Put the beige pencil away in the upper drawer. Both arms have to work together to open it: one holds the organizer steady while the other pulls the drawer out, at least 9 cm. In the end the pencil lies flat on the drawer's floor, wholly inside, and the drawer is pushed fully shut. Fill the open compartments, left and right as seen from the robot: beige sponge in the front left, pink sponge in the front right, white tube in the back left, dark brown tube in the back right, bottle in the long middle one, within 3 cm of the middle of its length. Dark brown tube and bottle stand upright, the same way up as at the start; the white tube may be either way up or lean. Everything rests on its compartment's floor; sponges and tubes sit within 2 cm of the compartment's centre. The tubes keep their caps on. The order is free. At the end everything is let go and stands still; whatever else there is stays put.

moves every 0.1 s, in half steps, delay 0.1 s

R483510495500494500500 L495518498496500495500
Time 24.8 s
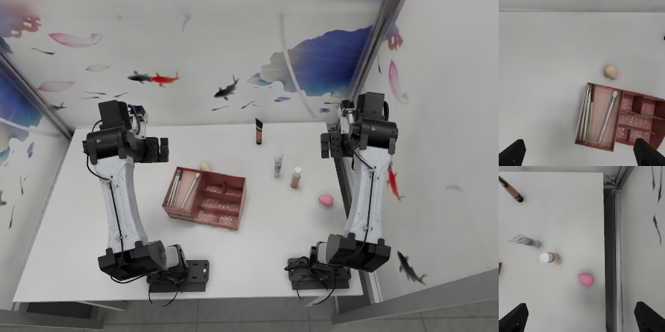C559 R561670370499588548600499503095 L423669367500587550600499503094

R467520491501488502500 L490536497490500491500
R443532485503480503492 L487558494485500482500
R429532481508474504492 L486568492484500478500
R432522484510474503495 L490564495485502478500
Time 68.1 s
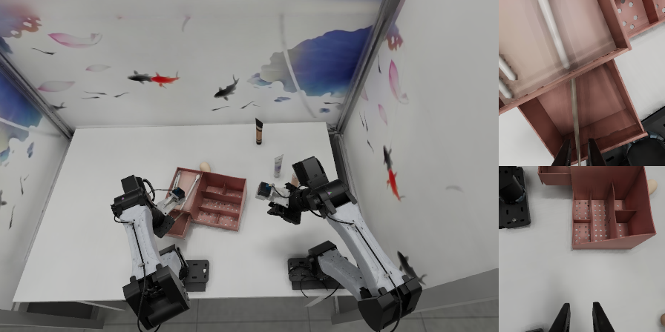C559 R509697334437577513519500598021 L428722330510599513579500438016

L498510505472484521500
L493514505475482520500
L490514502481480518500
L489516500490482512500
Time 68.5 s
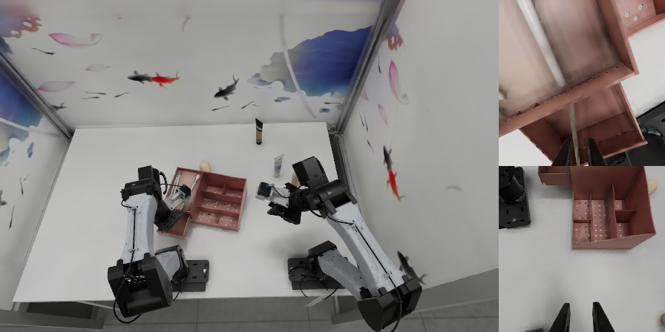C559 R509697334437577513519500598021 L429724331502600499579497439016

L492516501497486510500
L494518502500492504500
L498518501499494503500
L501516497
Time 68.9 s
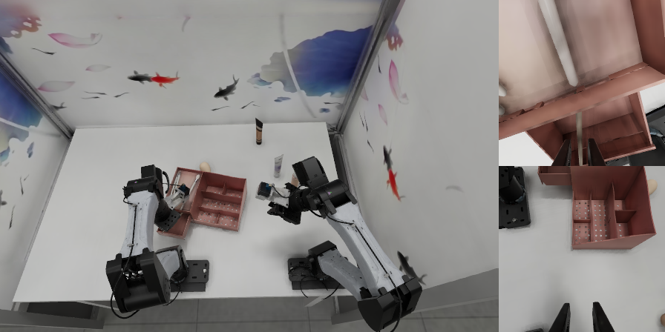C559 R509697334437577513519500598021 L427725331499600497582499443016

L501514497
L500514496
L502514495496496501494
L502514495496496501494
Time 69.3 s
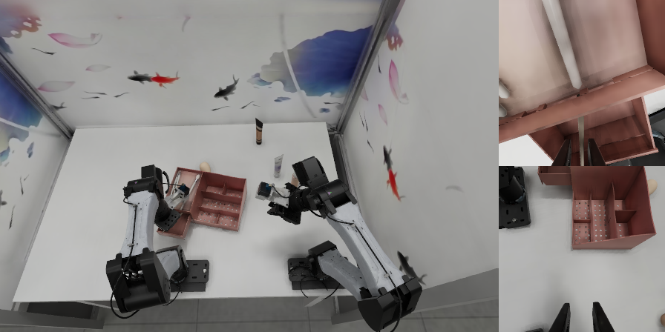C559 R509697334437577513519500598021 L427725331498600497582500443015

L502512495496498501492
L499506498498498501494
L500502500500500500495
hold
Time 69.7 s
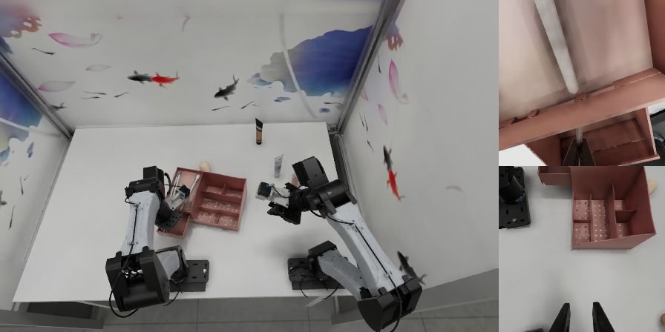C559 R509697334437577513519500598021 L427727331498600495583499444003

hold
hold
L500502500500500500504
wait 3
L501498502
L500494504499502498500
L500494513
L501494521499506498500
L505492530502508499500
L504492533504508499500
L502494523502506499500
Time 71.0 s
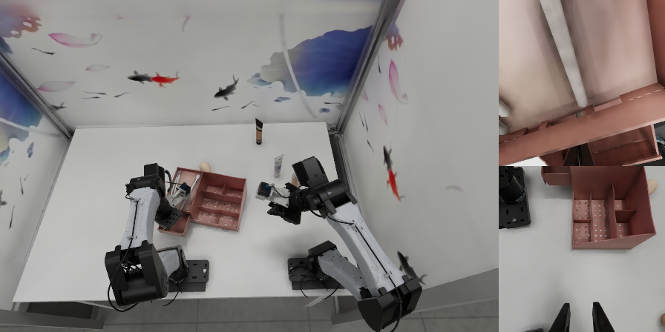C559 R509697334437577513519500598021 L428727334498600496582499443003

L500494513
L500500506506504498500
L500506504511504494500
L500510504512504491500
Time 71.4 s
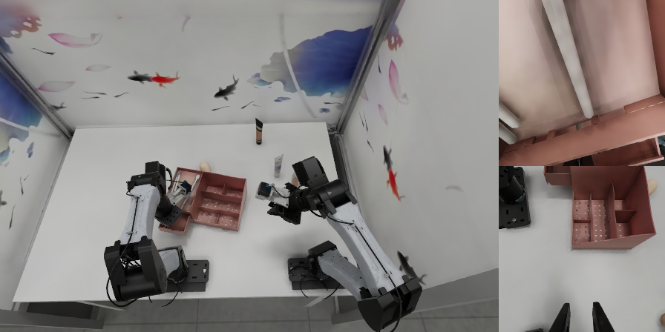C559 R509697334437577513519500598021 L428727335499600496582499442003

L501516504513506489500
L501520508513506489500
L501522508515506488500
L500520506510506492500
